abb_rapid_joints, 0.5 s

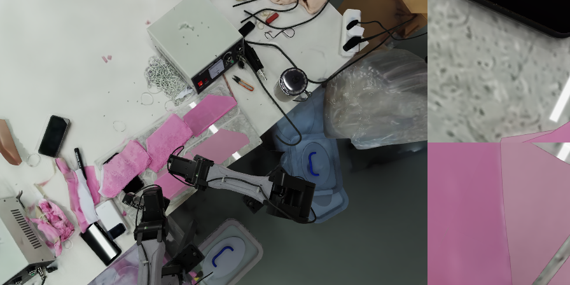R joints 34 89 52 -44 2 7, 236 -69 41, 14 8 -99, 45 -89 -1, 9. L joints -32 80 42 -38 -15 -55, 246 134 40, 33 11 -94, 41 -91 4, 9. Camera 193 -113 937, 9 -8 -99, -65 -76 0
T_ROB_R: MoveAbsJ [34.2,88.7,52.2,-43.5,1.6,7.5], vmax, fine, tool0;
T_ROB_R: g_MoveTo 8.9;
T_ROB_L: MoveAbsJ [-32.3,79.8,41.8,-37.8,-14.8,-55.1], vmax, fine, tool0;
T_ROB_L: g_MoveTo 9.1;

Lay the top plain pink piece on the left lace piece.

T_ROB_R: MoveAbsJ [34.2,88.7,52.1,-43.4,1.8,7.5], vmax, fine, tool0;
T_ROB_R: g_MoveTo 22.8;
T_ROB_L: g_MoveTo 23.5;
